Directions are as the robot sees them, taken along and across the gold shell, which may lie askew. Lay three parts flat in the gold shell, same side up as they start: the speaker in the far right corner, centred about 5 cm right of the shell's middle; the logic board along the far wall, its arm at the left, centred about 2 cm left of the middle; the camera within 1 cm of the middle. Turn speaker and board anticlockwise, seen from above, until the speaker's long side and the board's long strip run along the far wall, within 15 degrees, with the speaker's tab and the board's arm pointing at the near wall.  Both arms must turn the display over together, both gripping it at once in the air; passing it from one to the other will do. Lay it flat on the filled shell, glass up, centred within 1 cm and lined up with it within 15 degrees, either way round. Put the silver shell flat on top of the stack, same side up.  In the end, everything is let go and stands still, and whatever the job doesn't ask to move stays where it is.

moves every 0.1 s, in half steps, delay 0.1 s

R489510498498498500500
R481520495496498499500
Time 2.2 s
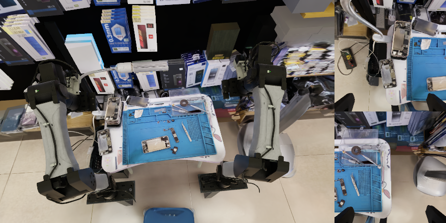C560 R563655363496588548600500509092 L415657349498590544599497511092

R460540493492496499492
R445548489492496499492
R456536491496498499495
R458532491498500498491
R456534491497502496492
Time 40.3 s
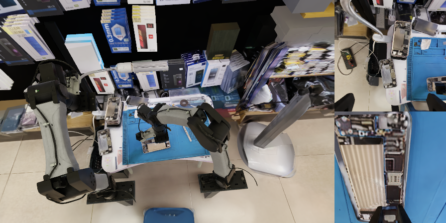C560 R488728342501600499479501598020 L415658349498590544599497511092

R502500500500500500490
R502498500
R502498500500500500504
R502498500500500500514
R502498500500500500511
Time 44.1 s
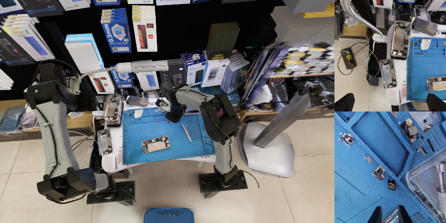C560 R506723367497600503555499583022 L415658349498590544599497511092

R494500503
hold
hold
hold
hold
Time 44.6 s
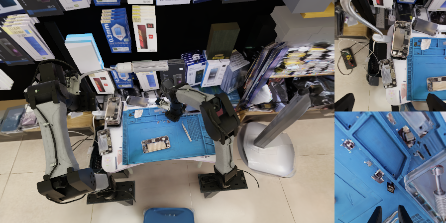C560 R505723368495600503556500583022 L415658349498590544599497511092

hold
R496510503
R493518505
R493520505
R493520505
R492516503
R492514503
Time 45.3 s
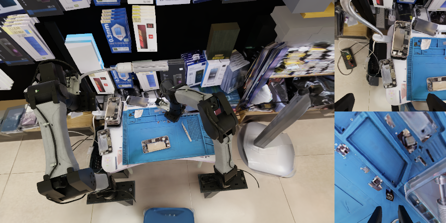C560 R504726369496600503556500583022 L415658349498590544599497511092

R494516501
R494518499
R496516499
R497512496
R497510496
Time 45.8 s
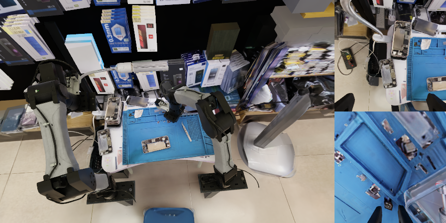C560 R504728370495600503557500582022 L415658349498590544599497511092

R497508496
R499508496
R501508496
R501508494
R501506494
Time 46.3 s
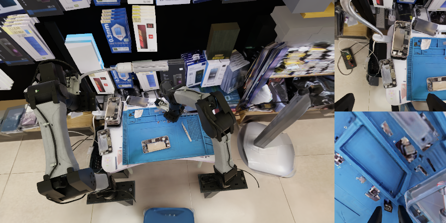C560 R503729370495600504557500582022 L415658349498590544599497511092

R503506493
R505508493
R505506493
R505506493
R505506493
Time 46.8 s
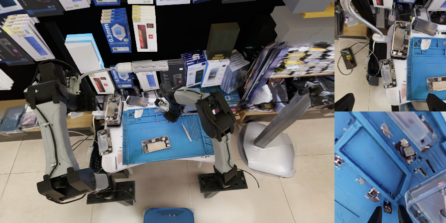C560 R503729371494600504557500582022 L415658349498590544599497511092

R505504493
R505502493498512498500
R507498491498524498500
R509498490498536498495
R510498488498542498495
R508498486498542498500
R507500483496540499500
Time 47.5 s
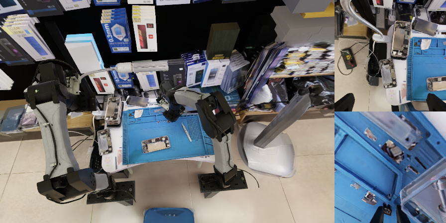C560 R503729372494600507571500570018 L415658349498590544599497511092

R509504482495528497500
R509508480495516495500
R509508480495508495500
R511508480495504495500
R510508478493502495500
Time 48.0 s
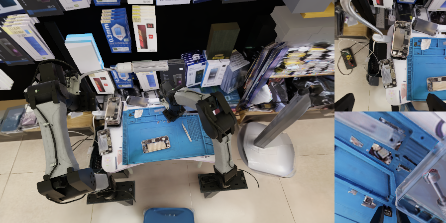C560 R503729372494599508579500561018 L415658349498590544599497511092

R510508478493500495500
R510508478493500493500
R510508478493498493500
R510508478493498493500
R510508478493498495500
R511508480493498495500
R509506480493498495500
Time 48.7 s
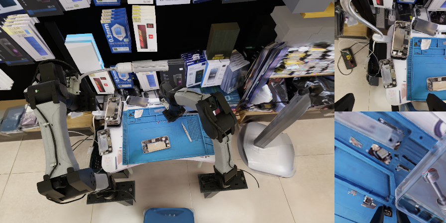C560 R503729372494599509580499561018 L415658349498590544599497511092

R511508480491498495500
R510508478491498495500
R509508480491498495500
R508492485491498495500
R505476491491498495500
R508466486491498495506
R509458484493496495506
R510464486498494498500
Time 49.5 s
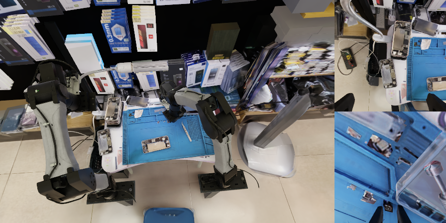C560 R505729370496600506580500561021 L415658349498590544599497511092

R510470486500492502500
R507470491502492502500
R505476493505492503500
R498474502507492505500
R497478505507494505500
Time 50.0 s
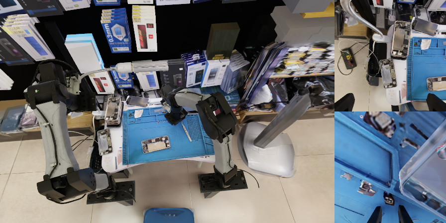C560 R507730366499600502579500561023 L415658349498590544599497511092

R493484509507494507500
R494488511507494505500
R493494509507494505500
R493494509507494505500
R495494509507494505500
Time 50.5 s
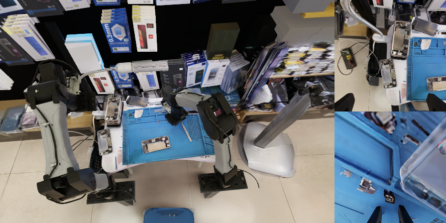C560 R507730366498600502579500562023 L415658349498590544599497511092

R495494509505494503500
R493494509505494503500
R493494509505496503500
R493494509505496503500
R493494509505496503500
R493494509505496503500
R493494509505496503500
R495494509505496503500
R495494509505496503500
R495494509505496503500
R493494509505496503500
R493494509505496503500
R492494512505496503500
R490494514505496503500
R487494518505496503496
R485494521505496503500
R484494523505496503495
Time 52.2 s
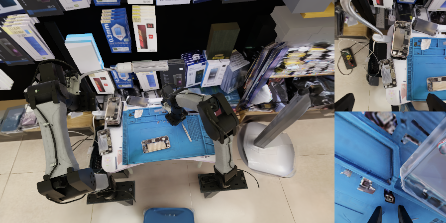C560 R507730366498600503578499562020 L415658349498590544599497511092

R482494523503496504500
R482494523
R483494521
R485494517
R486494515
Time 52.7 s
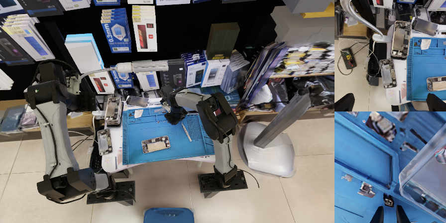C560 R506730367498600504578499563018 L415658349498590544599497511092

R486494515
R486494515
R490496512
R493496505
R494496503
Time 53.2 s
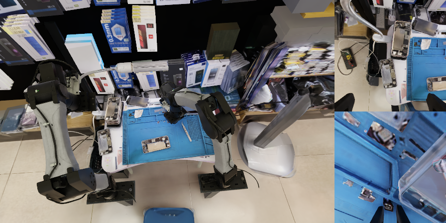C560 R505730369498600504577499563018 L415658349498590544599497511092

R494496503
R494496503
R497496505
R497496505
R499496504
